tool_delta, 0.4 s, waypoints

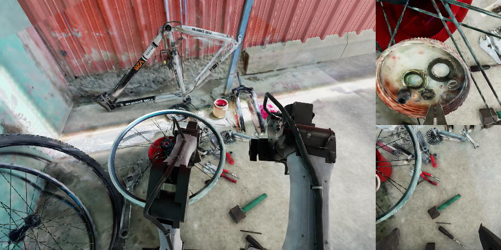R 241 501 335, 2 87 48, 100 1 -6, 92. L -29 724 421, -10 99 11, 96 6 28, 2. Camera 924, -2 73 68, 100 3 0

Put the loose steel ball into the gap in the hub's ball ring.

R500500500500500500500 L505508505500499500499
